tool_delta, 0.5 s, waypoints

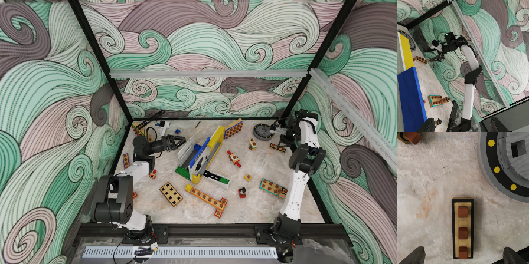R 506 799 596, -20 97 14, 48 -3 88, 75. L -77 590 452, 97 -8 25, 4 -88 -47, 53. Camera 876, -1 76 65, 100 1 0

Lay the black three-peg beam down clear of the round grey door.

R496501511502502500501 L500500500500500500501
